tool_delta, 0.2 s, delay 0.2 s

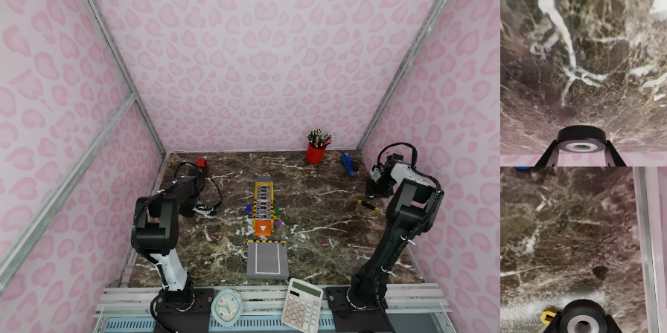R 556 833 534, 3 98 17, 98 0 -19, 39. L -294 831 450, -34 94 6, -15 1 -99, 39. Camera 876, -1 76 65, 100 2 0

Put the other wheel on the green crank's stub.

R446485496504499476488 L525489484499528498489
